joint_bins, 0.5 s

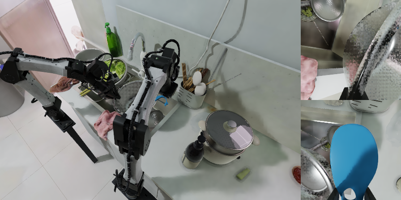R joints 18 102 114 -82 2 11, 369 -197 256, 34 8 -94, 12 -99 -4, 32. L joints -40 79 58 -28 15 -72, 257 33 159, 31 -60 -74, 31 -67 68, 13. Camera -53 -462 812, 48 41 -77, 64 -77 -1

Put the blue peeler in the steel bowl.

173 130 127 129 143 157 72 128 128 128 128 128 128 0
